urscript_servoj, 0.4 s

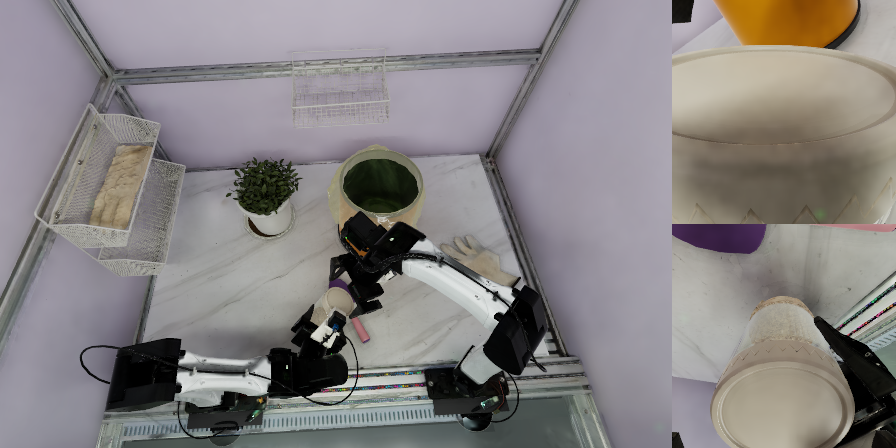R joints 44 92 83 -65 -30 113, 184 -4 185, -20 51 -84, -91 -41 -4, 95. L joints -87 76 29 -6 -58 -22, 157 45 107, 86 -28 -43, -45 -81 -38, 77. Camera -90 11 983, 51 -1 -86, -5 -100 -2
servoj([0.7756, 1.6115, 1.4488, -1.1429, -0.5235, 1.9797]) # right
rq_move(1) # right
servoj([-1.5113, 1.3276, 0.5052, -0.0980, -1.0080, -0.3920]) # left
rq_move(50) # left

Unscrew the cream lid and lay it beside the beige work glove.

servoj([0.8207, 1.6201, 1.3899, -1.0556, -0.4871, 2.0112]) # right
rq_move(160) # left
